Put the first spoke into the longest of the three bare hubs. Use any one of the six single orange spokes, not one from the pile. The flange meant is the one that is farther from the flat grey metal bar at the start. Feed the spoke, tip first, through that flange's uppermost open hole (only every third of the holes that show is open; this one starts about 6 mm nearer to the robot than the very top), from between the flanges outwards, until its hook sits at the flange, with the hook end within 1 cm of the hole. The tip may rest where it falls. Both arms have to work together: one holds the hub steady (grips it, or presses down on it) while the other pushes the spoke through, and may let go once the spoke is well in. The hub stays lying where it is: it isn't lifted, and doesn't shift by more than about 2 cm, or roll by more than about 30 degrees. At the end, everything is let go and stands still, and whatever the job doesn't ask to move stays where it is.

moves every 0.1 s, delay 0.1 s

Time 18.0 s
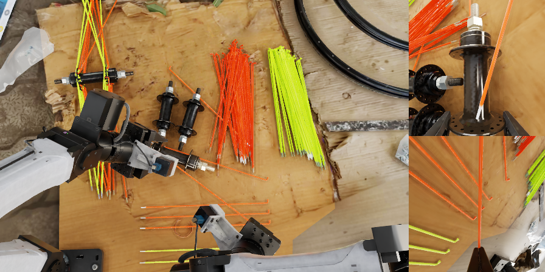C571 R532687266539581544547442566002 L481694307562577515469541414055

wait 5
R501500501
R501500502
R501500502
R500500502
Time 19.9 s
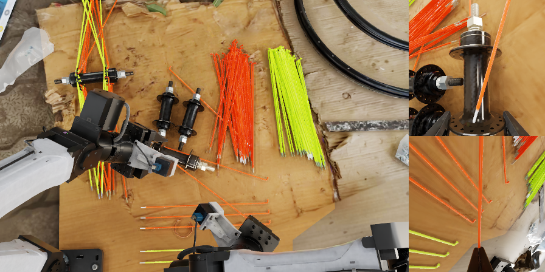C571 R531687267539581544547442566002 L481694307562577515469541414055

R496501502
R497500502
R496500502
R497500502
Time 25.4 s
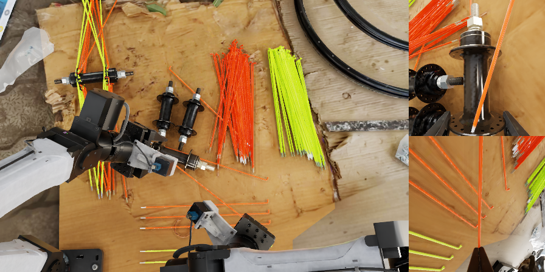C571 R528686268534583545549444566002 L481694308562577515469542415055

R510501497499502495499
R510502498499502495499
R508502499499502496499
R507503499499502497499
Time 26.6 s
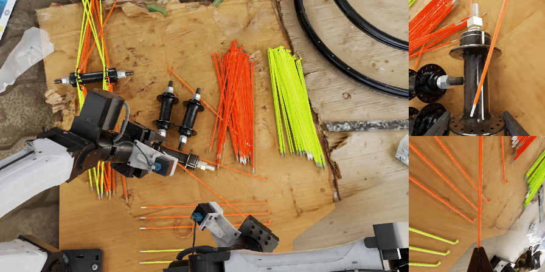C571 R531686267538581544548442566002 L481694308562577515469542415055

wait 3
R501501499501499501499
R503502498502498502499
R504502498502497503499
R504500497503497504499
R497495499502497506499
R492491501502498507499
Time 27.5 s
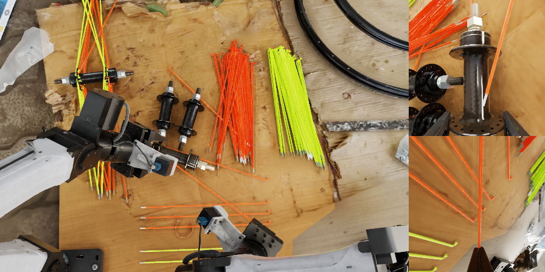C571 R534690266540579546544439566002 L481694308562577515469542415055

R489489503501498508499
R488489504501499508499
R488489505501499508499
R487489504501498507499
R487489504502498507499
R487489504502498508499
R488489504501498507499
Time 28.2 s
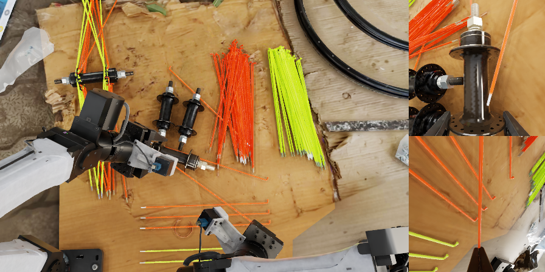C571 R534690266540580546545440566002 L481694308562577515469542414055

R489489504502498507499
R489489504502498507499
R490490503501498507499
R491491502501498505499
R495494502500499503499
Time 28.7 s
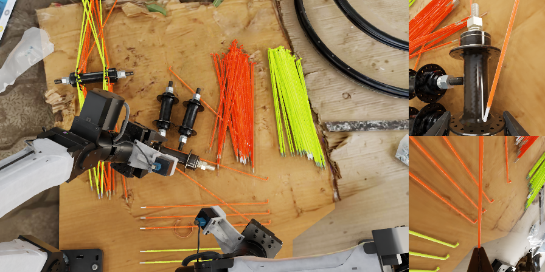C571 R532687267535581547547441566002 L481694308562577515469542414055

R498499501
hold
hold
R502501500
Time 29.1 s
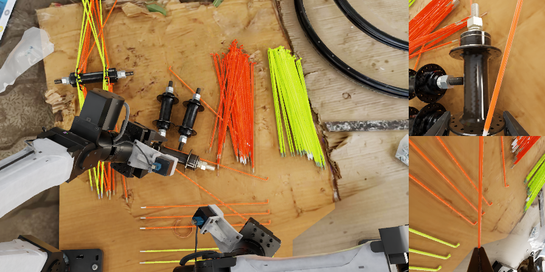C571 R531687267534581547547442566002 L481694308562577515469542414055

R502501500
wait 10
R500501500
hold
R503503500
R506505500
R507506500
R505505500
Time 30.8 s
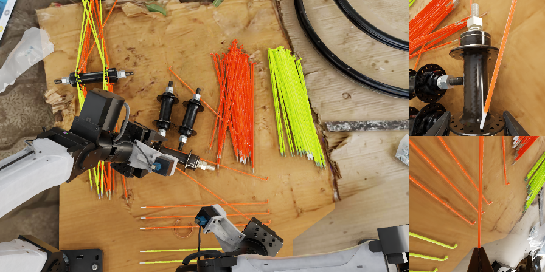C571 R533688268536580548546441566002 L481694308562577515469542414055

R501504501
R499503502
R496502503
R495501504
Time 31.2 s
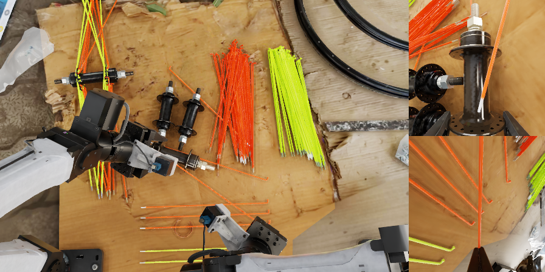C571 R534690268535581547547441566002 L481694308562577515469542414055

R495501503
R494500503
R494500502
R494500502
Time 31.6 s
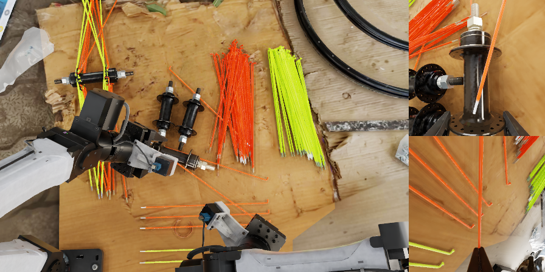C571 R534690269535581547547441566002 L481694308562577515469542414055

R494500502
R494500501
R494500501
R494499501
R495500501
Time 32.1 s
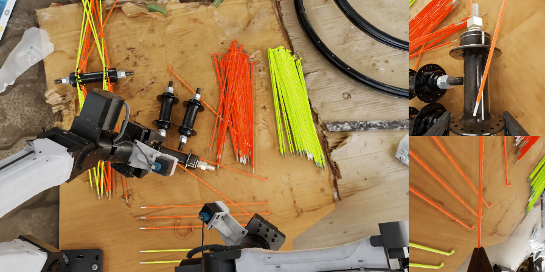C571 R533690269535581547548442566002 L481694308562577515469542414055

R496501501
R499502501
R499502501
R500502501
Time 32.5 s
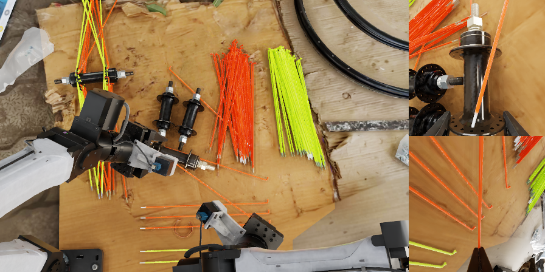C571 R532689269534582547548442566002 L481694308562577515469542414055

R500502500
R500502500
hold
hold
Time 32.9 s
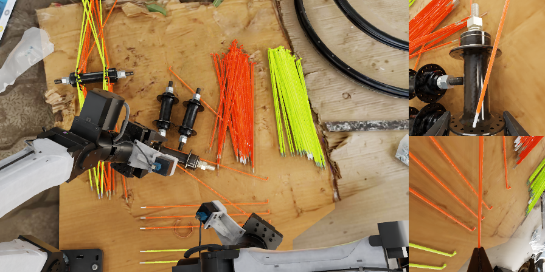C571 R532690269534581547548442566002 L481694308562577515469542414055

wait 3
R499500501
R499500501
R498500502
R498500502
R498500502
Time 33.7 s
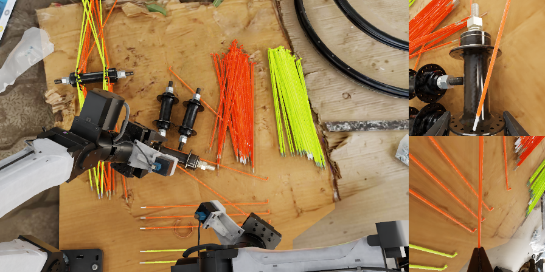C571 R531690270534582547548442566002 L481694308562577515469542414055

R499500502
R498500503
R497500503
R497500503
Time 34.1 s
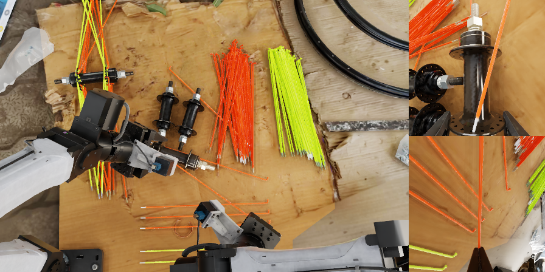C571 R531690270535581547547442566002 L481694308562577515470542414055

R497500503
hold
hold
hold
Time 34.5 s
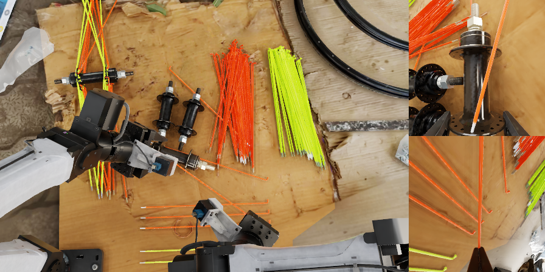C571 R531690270534581547548442566002 L481694308562577515470542414055

R496501502500500500508
R493501504
R488501508505498502500
R485500510509495503500
R481499513514491505500
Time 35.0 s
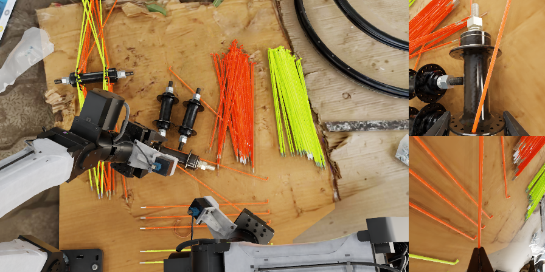C571 R528690272533580550547440565002 L481694308562577515470542414055

R475499516517489507500
R469498518519487509500
R465498520521486509500
R462497522522485509500
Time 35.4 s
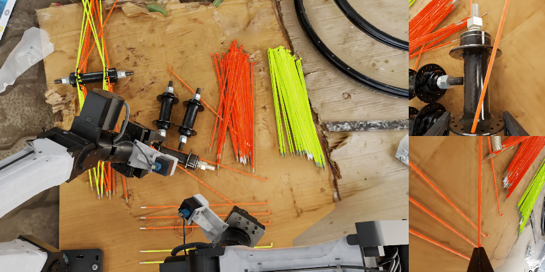C571 R521691278523573564545433560002 L481694308562577515470542414055

R460497524522485508500
R458495524521484508500
R457494525521483508500
R457493526521482508500
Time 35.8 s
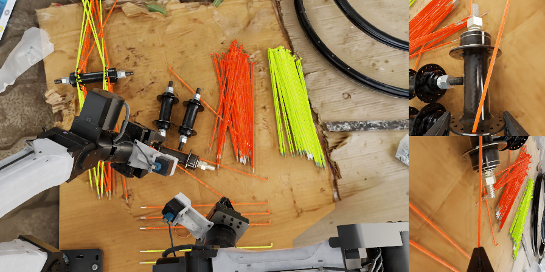C571 R511691284508560580541425552002 L481694308562577515470542414055

R459494526521481507500
R461495526520481506500
R459492524519481506500
R457488523518481508508
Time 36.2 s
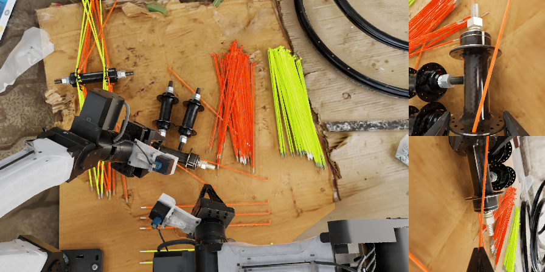C571 R503693291492544589529415544003 L481694308562577516472541413056

R456484525515483511500 L501500498
R463481522512486511500 L501500497501504500490
R467478520508491511500 L501500497501504500490
R472480517505495510500 L501500496500504500490
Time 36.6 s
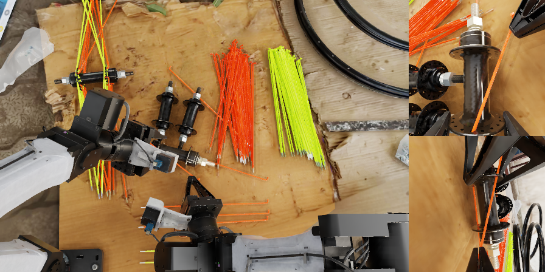C571 R494693296476533591525411539001 L481694309562577517472542414055

R478484515503498508500 L501500496500503500490
R483489512502499507500 L501500495
R487493507500500506500 L500500496
R489496506500499505500 L500500496
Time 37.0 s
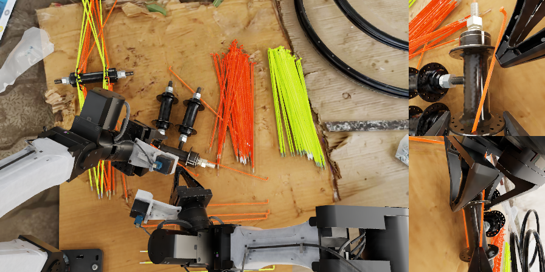C571 R489690300474530592527411536001 L481694309562577517470543415055

R489497506499500504500 L500500496
R488497507499499504500 L500500497
R489498507499499504500 L500500497
R492499504499499504500 L500500497
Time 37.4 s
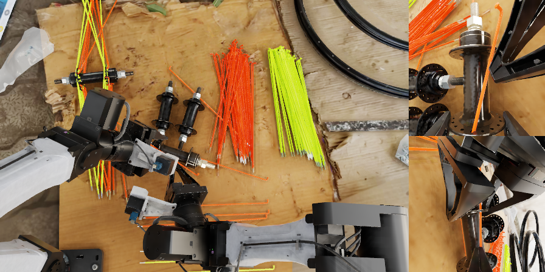C571 R487689301474529592528411536001 L481694309562577517469543415055

R493500502499499504500 L500500497
R494500502498499504500 L500500497
R494500502498499505500 L500500497
R495500502498499504500 L499500498
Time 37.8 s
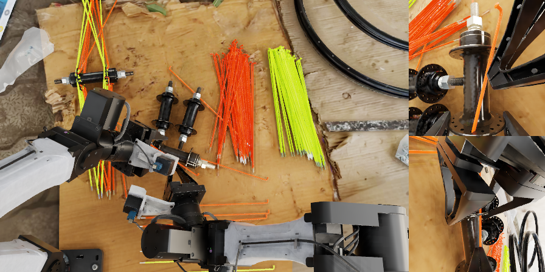C571 R487689301474529592528411536001 L481694309562577516469543415055

R496500502498499504500
R497500502499499503500
R498500501
hold
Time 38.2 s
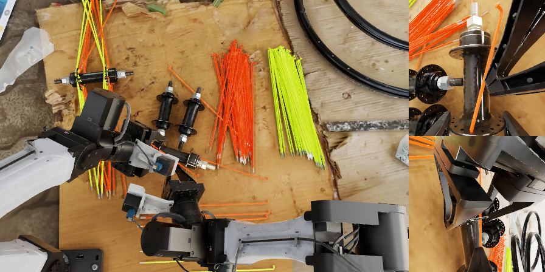C571 R485689302473529592530412537001 L481694308562577516469543415055

hold
R501502499
R501502499
R501502499
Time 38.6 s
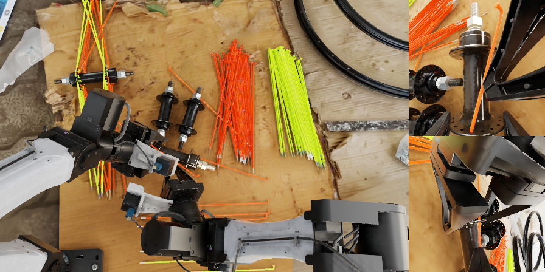C571 R485689302472529592531413537001 L481694308562577516469542415055

R502502499
R502501499
R502501499
R502501499
R502501499 L500500500500500499514
R502501499 L500500501500500499505
R501501499
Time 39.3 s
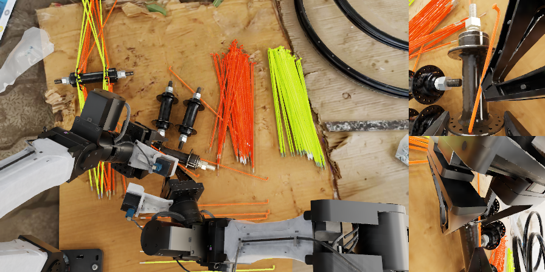C571 R485689302472529592531412537001 L481694307562577514469540414065

L500498505
L500499505
L500499505
L500499505
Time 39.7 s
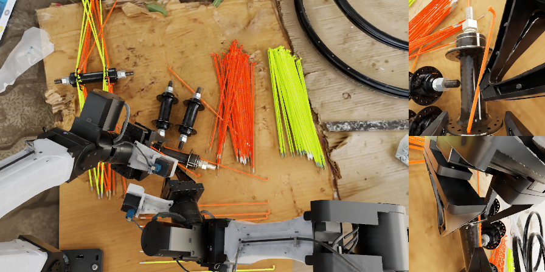C571 R485689302472529591531412537001 L481694307563577514469541414061

L500499505502499501508
L500499505502500501508
L500499506
L501497507504499500500
L501497507504500500500
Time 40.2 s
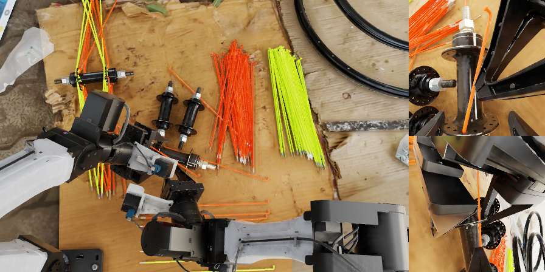C571 R485689302472529591531412537001 L481694306562577512469539414068

L501498507503500500500
L499494507503500501500
L498491508504500501500
L493483510506501505500
L488475512508502509500
L485475514510503512495
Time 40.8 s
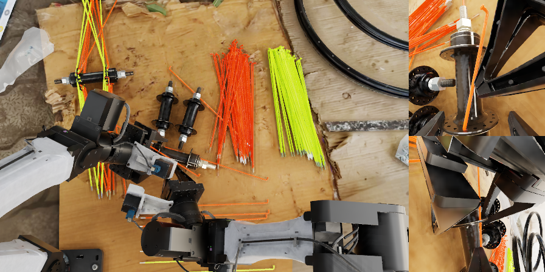C571 R485689302472529591530412537001 L479693306559580512465539415068

L485479514510503512495
L485487512509503512494
R499498501 L486490511508502510494
R499498501 L488490513510502510494
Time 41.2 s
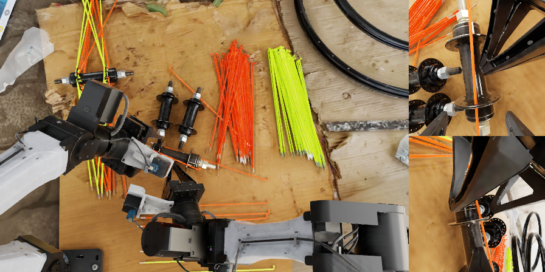C571 R486690302473530591529412537001 L476690307551585513457538418059

R499498501 L489490515512503511494
R498498500 L491489516513503511494
R498497500 L493489515513503511494
R498498500 L496490514512503510494
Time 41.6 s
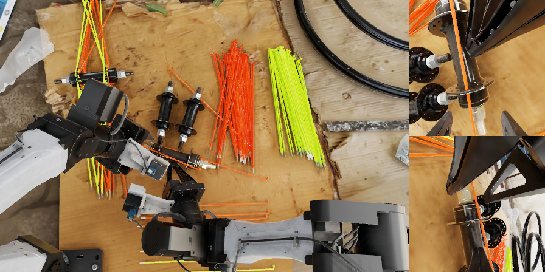C571 R486690302473530592529412537001 L472691308541590516450537422051

R498498500 L498489513510502507494
R499498499 L500487514509501504494
L501487513508500501494
L502487512507500500494
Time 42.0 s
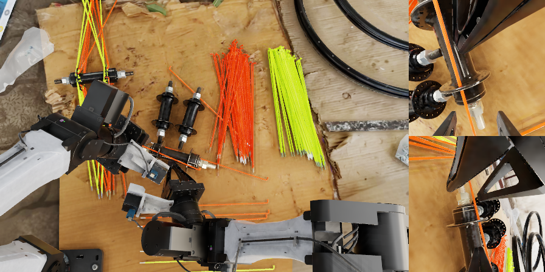C571 R486689302472529592530412537001 L471692309536592519446536424042

L503487511506500499494
L503487511506500499494
L504488510506500499494
L503492507504500499494
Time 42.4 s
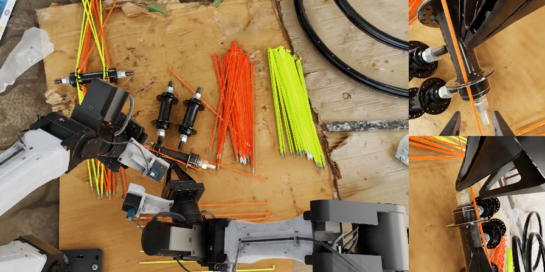C571 R486689302472529592530412537001 L471690311535591522446539425033

L502496504502500499494
L501498503501500499494
L501499503501500499494
L501499502501500499494
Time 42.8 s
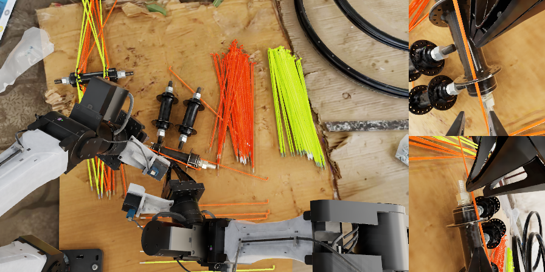C571 R486689302472529592530412537001 L471689311536591523446540426024

L501499501501500499494
L500500501500500500494
L500500500500500500494
L500500500500500500494
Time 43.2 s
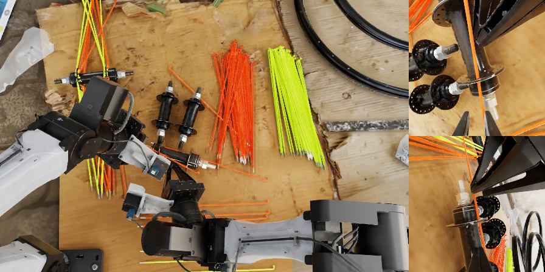C571 R486689302472529592530412537001 L472688312536590524446541427016

L500500499500500500494
L500501500500500500495
L500500500
hold
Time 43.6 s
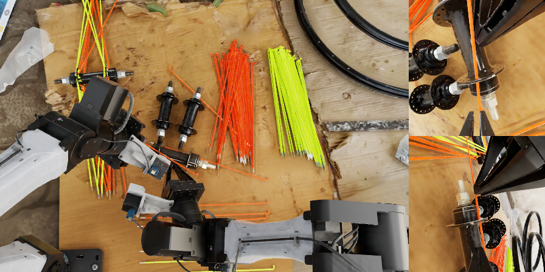C571 R486689302472529592530412537001 L472688312536590524446541427007

hold
hold
hold
L500501499500500500495
L500501499500500500495
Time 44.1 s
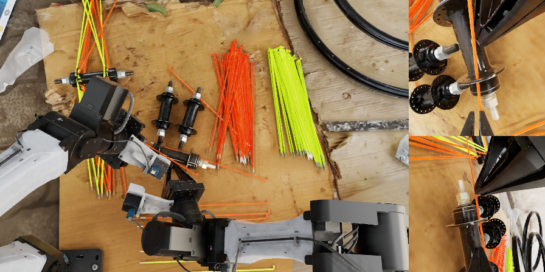C571 R486689302472529592530412537001 L472688312536590524446541427001

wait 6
L499501499
L499501499
L499501498
L499501498
L499502499
L499502499
L499502499
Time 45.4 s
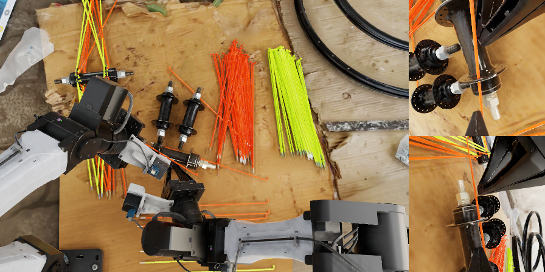C571 R486689302472529592530412537001 L472688312536590524446542427000

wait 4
L495500502496499500510
L491499503493498501510
L487499506489498501512
L487498509488498500505
L489498507489499499500
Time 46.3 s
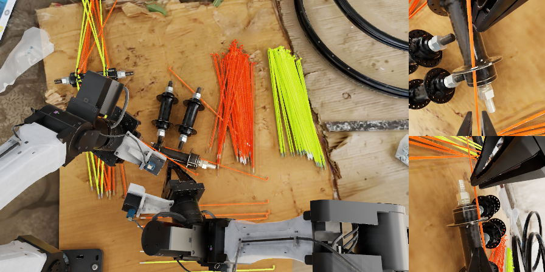C571 R486689302473529592530412537001 L468689314534592520448535422014

L494499501491501498500
L496500499492502498500
L497500500492501498500
L497501503493501498500
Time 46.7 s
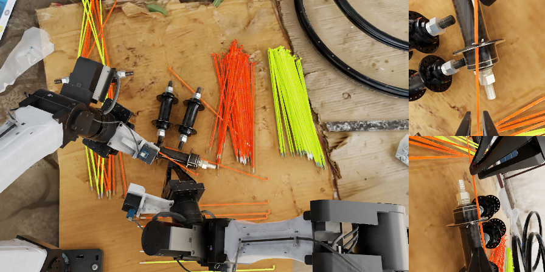C571 R486689302473529592530412537001 L465689315533593514449530419014

L498500503494501498500
L501502501495501498500
L504503501497501498500
L505503501497501498500
